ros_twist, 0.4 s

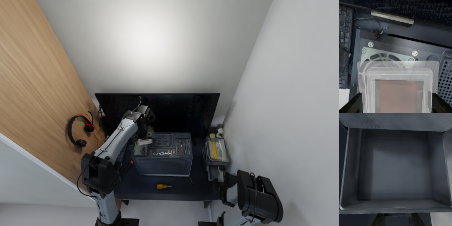R 245 -308 86, 57 -8 -82, -6 -100 6, 30. L 399 155 321, 24 4 -97, 21 -98 1, 77. Camera -44 -24 984, 70 4 -71, 4 -100 -2

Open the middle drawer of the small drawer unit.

right_twist: {linear: {x: -0.024, y: 0.002, z: 0.002}, angular: {x: 0.01, y: 0.08, z: 0.00}}
right_gripper: {position: 0.026}
left_twist: {linear: {x: 0.007, y: -0.117, z: -0.010}, angular: {x: 0.00, y: 0.02, z: 0.29}}
left_gripper: {position: 0.073}
